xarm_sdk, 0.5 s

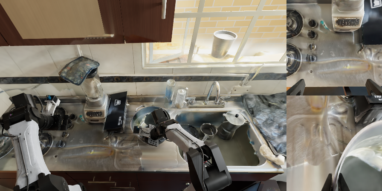R 287 -35 286, 14 58 -80, 99 -7 12, 11. L 271 357 466, 53 0 -85, 0 -100 0, 94. Camera -116 -62 1043, 70 4 -71, 2 -100 -3
right.set_servo_cartesian([287.4, -34.7, 285.6, 171.3, -36.0, 90.8])
right.set_gripper_position(101)
left.set_servo_cartesian([271.4, 357.3, 466.3, 179.9, -32.0, 0.1])
left.set_gripper_position(844)

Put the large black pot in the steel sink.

right.set_servo_cartesian([299.7, -29.7, 315.7, 164.0, -37.6, 95.9])
right.set_gripper_position(0)
left.set_servo_cartesian([271.3, 357.2, 466.4, 179.9, -32.0, 0.1])
left.set_gripper_position(850)
